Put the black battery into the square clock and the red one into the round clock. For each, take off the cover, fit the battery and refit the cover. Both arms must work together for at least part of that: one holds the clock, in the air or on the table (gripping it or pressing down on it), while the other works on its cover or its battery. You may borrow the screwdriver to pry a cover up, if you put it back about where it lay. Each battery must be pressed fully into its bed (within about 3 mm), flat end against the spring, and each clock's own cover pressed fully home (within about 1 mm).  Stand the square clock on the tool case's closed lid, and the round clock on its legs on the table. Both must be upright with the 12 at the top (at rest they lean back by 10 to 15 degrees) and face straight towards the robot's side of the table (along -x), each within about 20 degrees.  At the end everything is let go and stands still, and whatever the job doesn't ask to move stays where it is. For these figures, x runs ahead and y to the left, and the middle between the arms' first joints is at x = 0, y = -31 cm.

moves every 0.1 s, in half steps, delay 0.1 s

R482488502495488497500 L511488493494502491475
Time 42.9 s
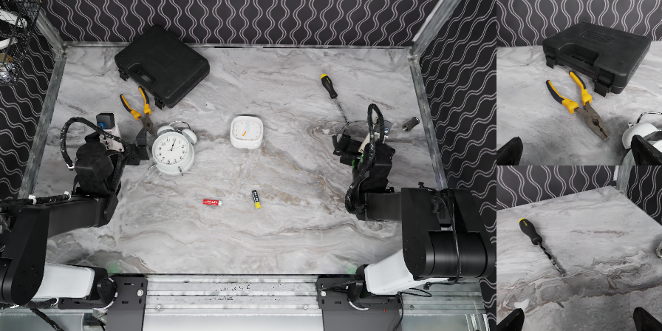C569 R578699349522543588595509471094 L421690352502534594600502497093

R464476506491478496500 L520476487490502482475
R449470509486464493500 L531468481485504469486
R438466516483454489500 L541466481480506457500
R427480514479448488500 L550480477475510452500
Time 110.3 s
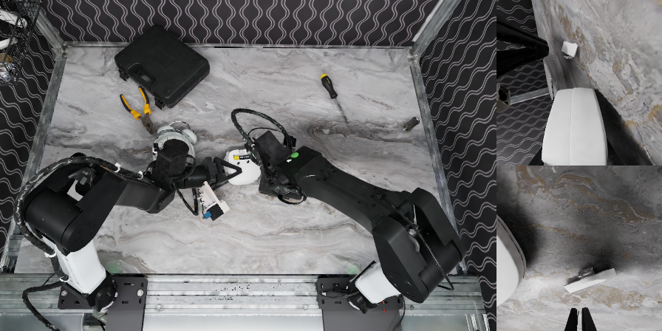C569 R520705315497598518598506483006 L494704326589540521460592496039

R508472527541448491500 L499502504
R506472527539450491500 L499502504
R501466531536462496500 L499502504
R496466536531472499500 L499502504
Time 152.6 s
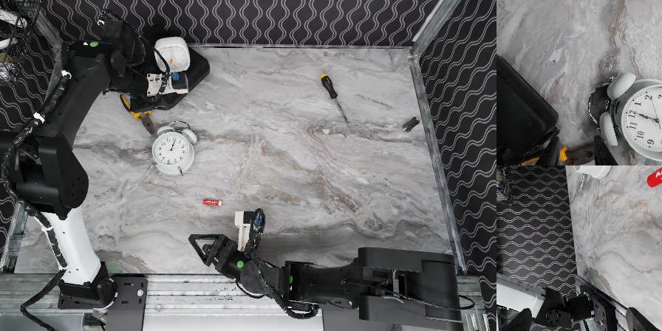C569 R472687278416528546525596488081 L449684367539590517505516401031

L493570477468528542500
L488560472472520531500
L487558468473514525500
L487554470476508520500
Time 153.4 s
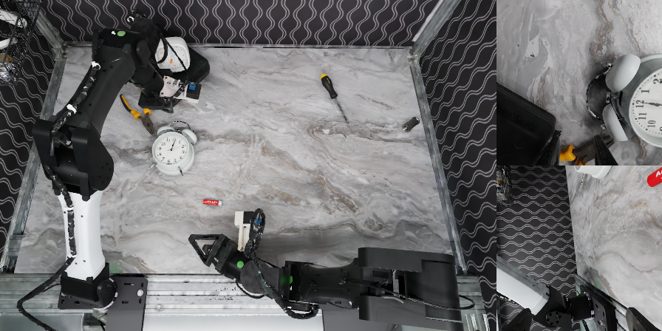C569 R472687278416528546525596488081 L450691368522597505486508401031

L498548480480504511500
L496542480481502508500
L493540479481500508500
L493540479481500508500
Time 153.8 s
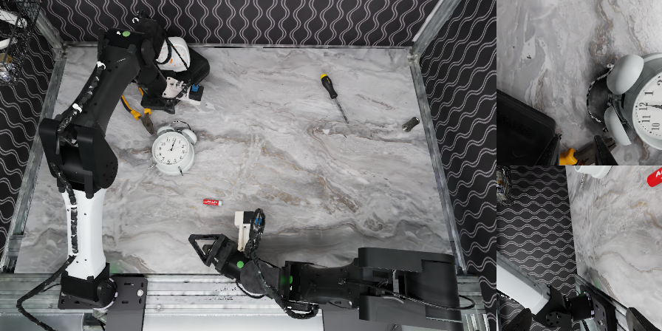C569 R472687278416528546525596488081 L450692369520598504484507402031

L493540479481500508500
L496536480485500505500
L498524484489500505500
L500508490
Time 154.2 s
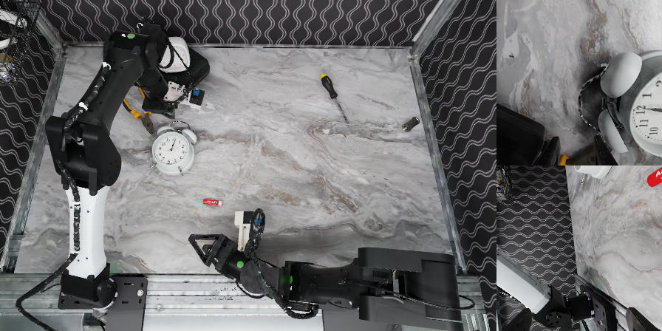C569 R472687278416528546525596488081 L450697367518598498484501401031

L499504494
L500504498
hold
hold
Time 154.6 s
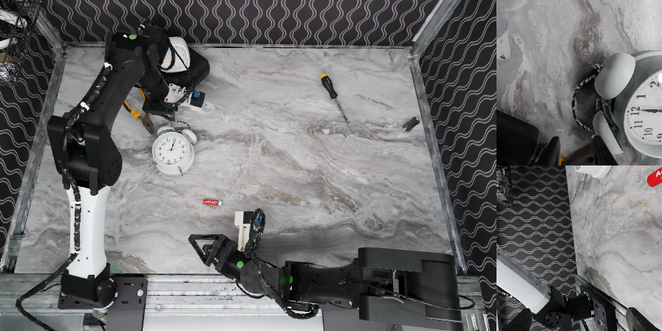C569 R472687278416528546525596488081 L450697366517598496483499401031

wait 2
L505512505502496498500
L512526506503494497500
L513538505503494497500
L516536507503496497500
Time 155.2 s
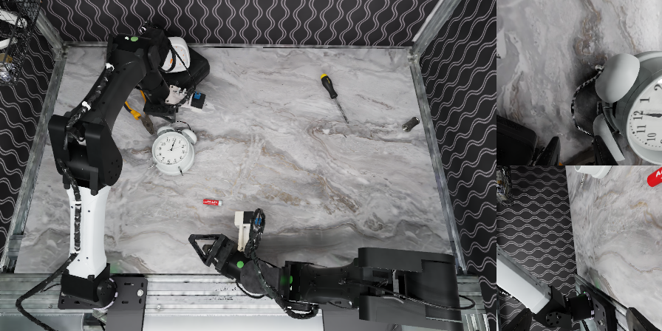C569 R472687278416528546525596488081 L450700365517598495484497401031

L517524513507498496500
L516520515509498496500
L510522510505498497500
L510518508505498497500
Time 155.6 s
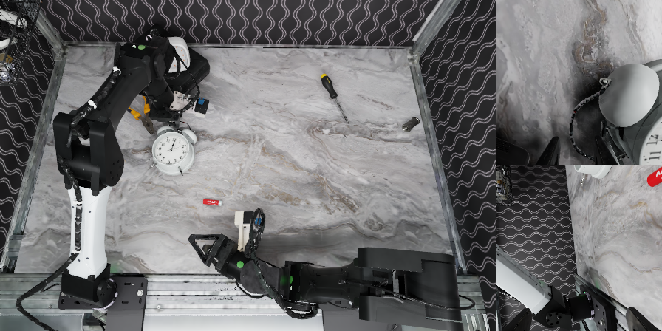C569 R472687278416528546525596488081 L451706365517598495485497401031

L510514510505498497500
L510518506
L510518506
L509516504
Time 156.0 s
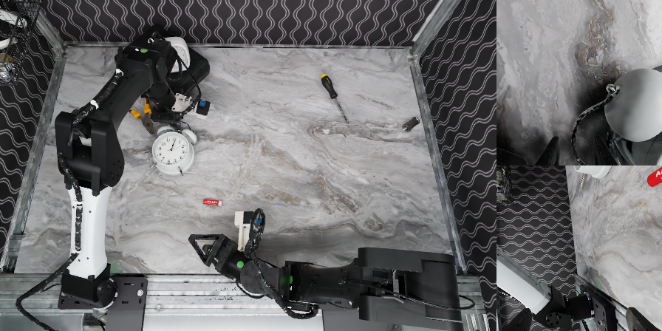C569 R472687278416528546525596488081 L452708366517598496485499401031

L507512503
L507510503
L507508503
L504506501
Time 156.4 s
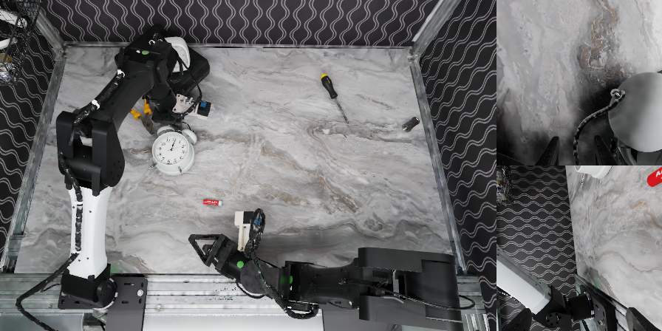C569 R472687278416528546525596488081 L452709366517598497485500401031

L504506501
L504506501
L504502501
hold
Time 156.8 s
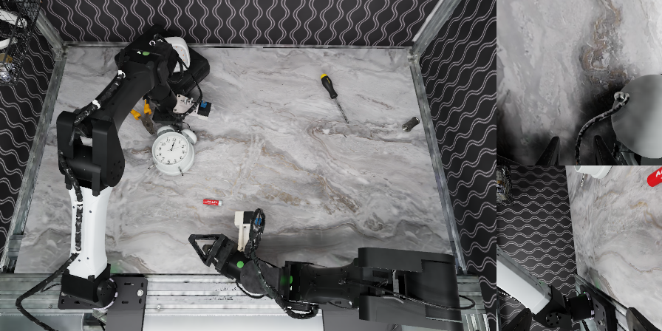C569 R472687278416528546525596488081 L452710366517598498486500401031

hold
L502500498500500498469
L502502498500500498469
L502500498500500498488
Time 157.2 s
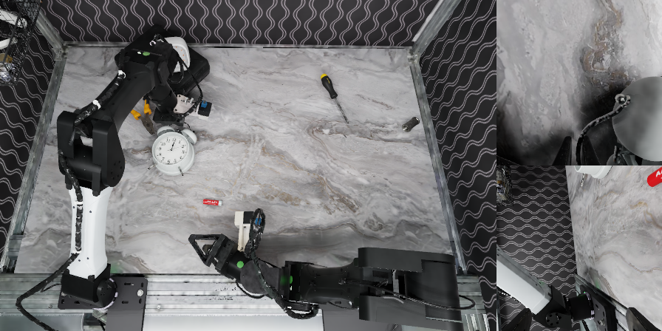C569 R472687278416528546525596488081 L453710366518598497486500401008

hold
hold
hold
hold
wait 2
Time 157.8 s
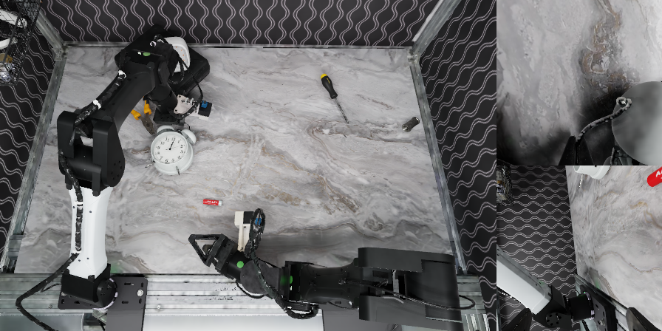C569 R472687278416528546525596488081 L453710366518598497486500401005

hold
L504478481500506498496
L510454461499512494496
L513440448498516492496
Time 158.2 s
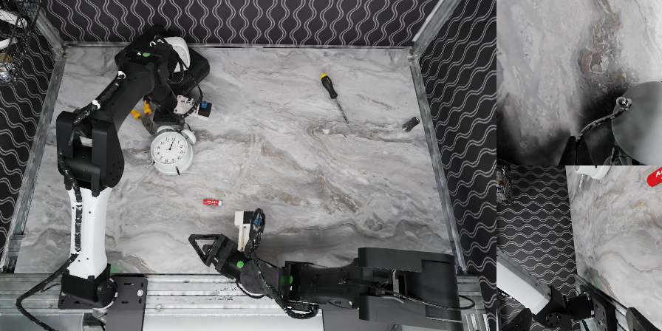C569 R472687278416528546525596488081 L453710365519598497485500401005

L520430432498520490496
L528420424502524489496
L531412417503526487496
L527422445506520488496
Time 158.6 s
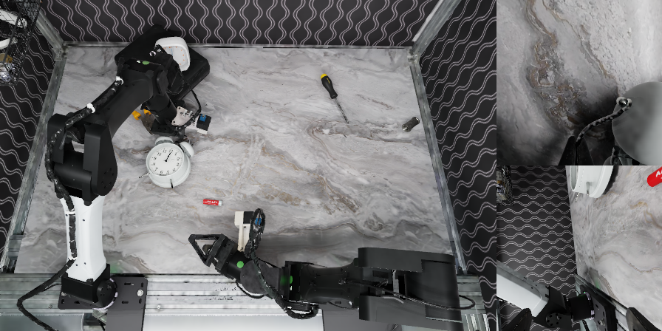C569 R472687278416528546525596488081 L455707353521597490476496403005

L525432445506518488496
L523444437504516489496
L524446417502520489496
L523444439504516489496
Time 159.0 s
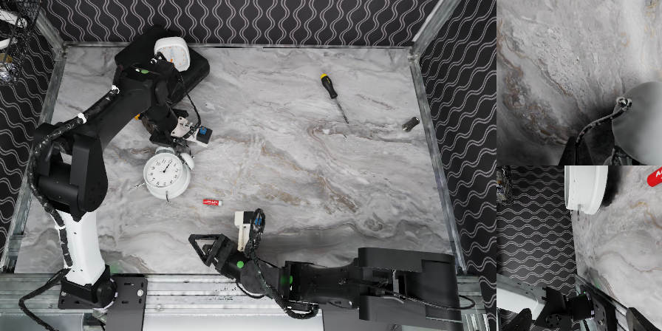C569 R472687278416528546525596488081 L457703343524596488466496406005

L526444443506516488496
L525448439506516488496
L525454419504518489496
L525454437504514489496
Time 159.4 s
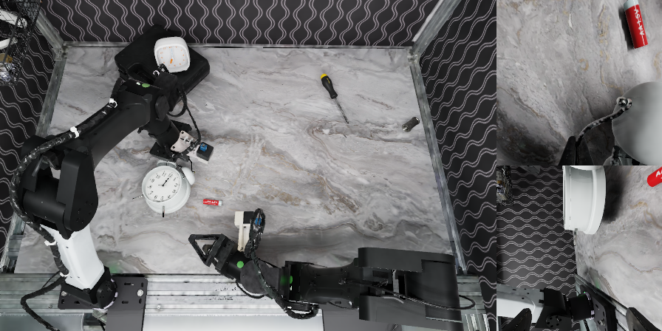C569 R472687278416528546525596488081 L460700332526595485458498409005

L526452441503514487496
L525456439503516487496
L524460423501520487496
L522460436500516490496
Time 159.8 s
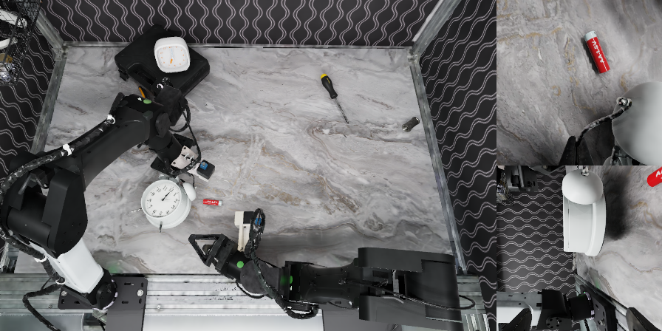C569 R472687278416528546525596488081 L463698321529594483450500414005

L521460446501516487496
L519464455501514487496
L516468451500514490496
L515466458500514490496
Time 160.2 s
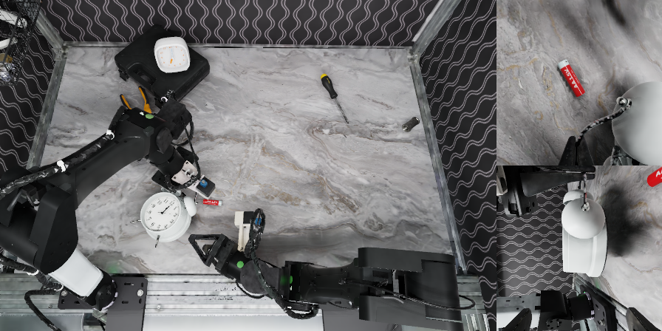C569 R472687278416528546525596488081 L466697312531593480442501419005

L515466466500512490496
L510468473500510492496
R495498503 L508470480501506494496
R489496507 L507470486501502494496
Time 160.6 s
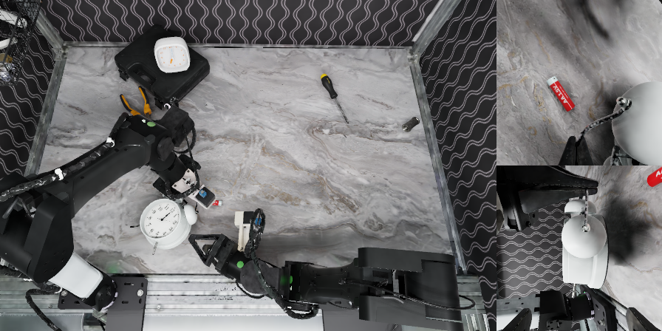C569 R472687278416528546525596488081 L467697308532592477437502422005

R484496510 L506470490
R480496513 L505470493
R484502510 L505470493
R492506508 L503470493
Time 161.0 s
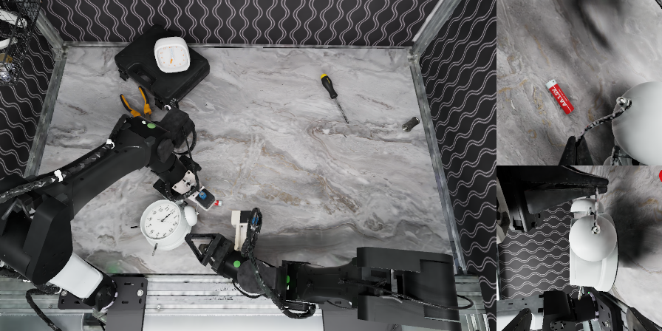C569 R470686278415526546523597488081 L468697307533592477436503423005

R495508507 L503474493
R497508507 L503482493
R497508507 L501488496
R497506507 L502492500
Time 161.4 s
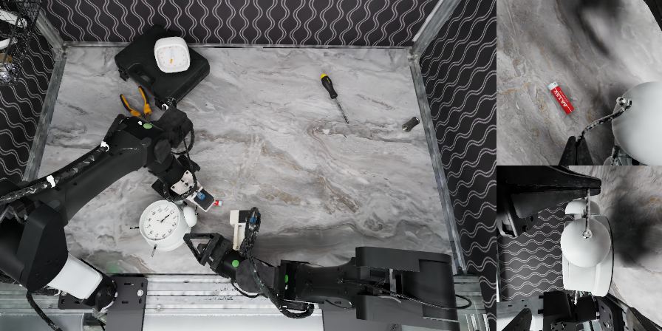C569 R469686278415526546523596488081 L468694306534591477436505423005

R497506505 L501494504
R498504502 L501498504
hold
hold
